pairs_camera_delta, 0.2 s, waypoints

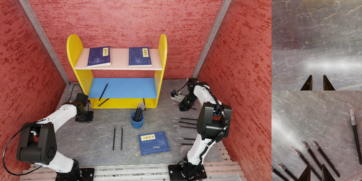R 314 126 876, -13 60 79, 64 -56 52, 19. L -316 199 866, -1 47 88, 100 -2 2, 18. Camera 855, 0 -66 -75

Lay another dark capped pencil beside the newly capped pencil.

R: position x=+18 y=-18 z=+27 rotation rx=+1.9 ry=-6.0 rz=-4.4 grip=+1 | L: position x=+0 y=+0 z=+0 rotation rx=-0.1 ry=+0.0 rz=+0.0 grip=+1
